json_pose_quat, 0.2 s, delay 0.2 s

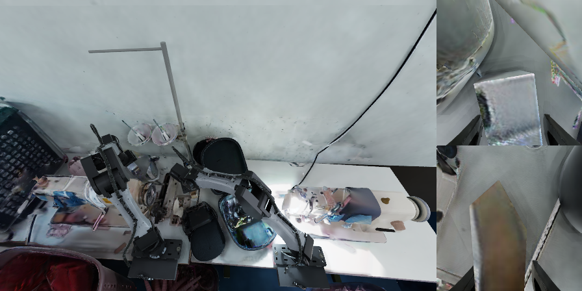R 286 180 30, 40 15 -91, 37 -93 1, 51. L 401 557 35, 35 15 -93, 69 -71 14, 66. Camera -130 22 830, 65 4 -76, 4 -100 -1
{"right": {"position": [0.286, 0.180, 0.030], "rotation": [0.037, -0.958, -0.187, -0.214], "gripper": 0.051}, "left": {"position": [0.401, 0.557, 0.035], "rotation": [0.001, -0.905, -0.379, -0.192], "gripper": 0.066}}

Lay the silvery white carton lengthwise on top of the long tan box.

{"right": {"position": [0.283, 0.181, 0.024], "rotation": [0.039, -0.959, -0.192, -0.205], "gripper": 0.032}, "left": {"position": [0.400, 0.556, 0.029], "rotation": [0.001, -0.908, -0.375, -0.187], "gripper": 0.048}}
